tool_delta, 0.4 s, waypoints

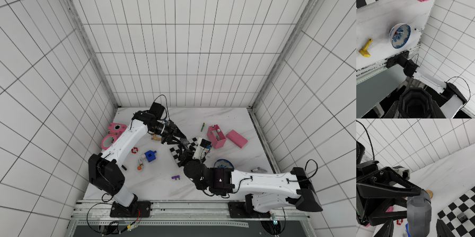R 37 595 328, -28 22 93, 80 59 10, 51. L 17 607 377, 85 49 -16, 52 -78 35, 34. Camera 882, 0 76 64, 100 0 0

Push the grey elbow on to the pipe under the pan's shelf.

R504504536499502500499 L499504498499500502466
